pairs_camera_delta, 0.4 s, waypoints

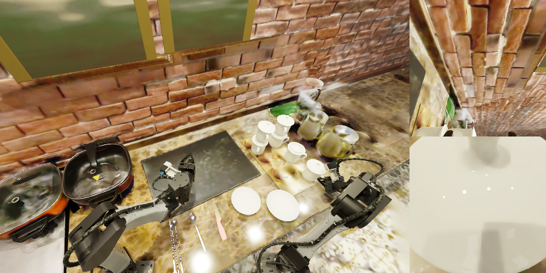R 614 228 945, -25 -8 96, 95 -21 23, 11. L -65 98 799, 11 -71 70, 2 -70 -71, 41. Camera 900, 1 -69 -72

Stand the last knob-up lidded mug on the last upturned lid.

R: position x=+2 y=-60 z=-71 rotation rx=-0.4 ry=+4.2 rz=+5.3 grip=-11 | L: position x=+0 y=+0 z=+0 rotation rx=+0.0 ry=+0.1 rz=-0.1 grip=+1
